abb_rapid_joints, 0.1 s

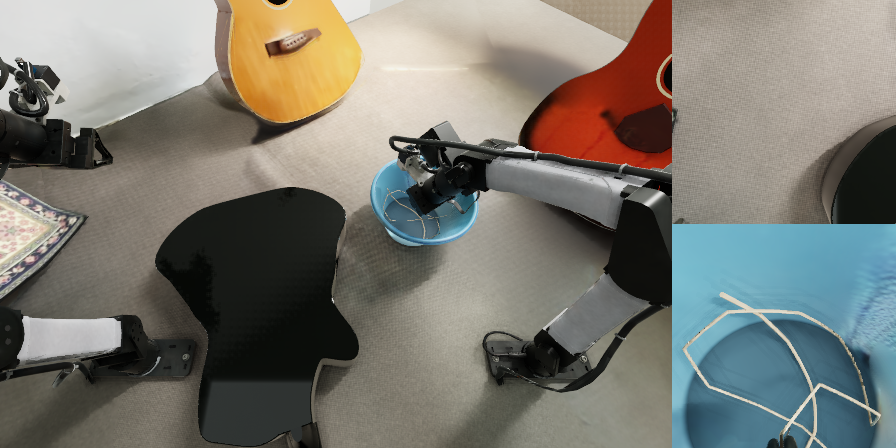R joints 33 102 71 -38 0 0, 335 -177 77, 30 21 -93, 55 -83 0, 1. L joints 12 77 98 -85 5 11, 272 444 300, 45 0 -90, 0 -100 0, 92. Camera -88 11 708, 50 0 -87, 0 -100 0
T_ROB_R: MoveAbsJ [33.5,102.0,71.0,-38.1,0.3,0.3], vmax, fine, tool0;
T_ROB_R: g_MoveTo 0.8;
T_ROB_L: MoveAbsJ [11.6,77.4,98.1,-85.2,5.4,11.1], vmax, fine, tool0;
T_ROB_L: g_MoveTo 91.8;

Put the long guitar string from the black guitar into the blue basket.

T_ROB_R: MoveAbsJ [33.5,104.5,67.2,-34.1,0.2,0.3], vmax, fine, tool0;
T_ROB_R: g_MoveTo 0.0;
